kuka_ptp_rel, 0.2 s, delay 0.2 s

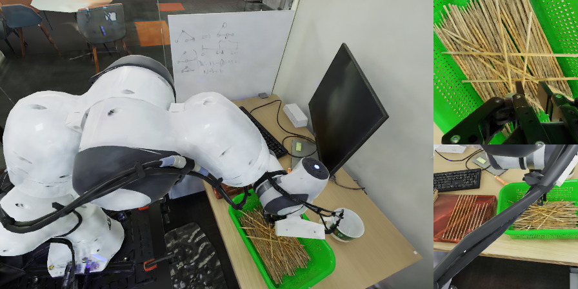R joints -29 33 17 -114 -18 144 -70, 586 -129 135, -3 -2 -100, -93 37 2, 24. Camera 249 -327 875, 25 62 -74, 95 -31 6

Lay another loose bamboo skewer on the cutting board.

PTP_REL {A1 -0.80, A2 1.12, A3 -0.22, A4 0.53, A5 -0.64, A6 0.77, A7 -1.78}
GRIP(23.9)
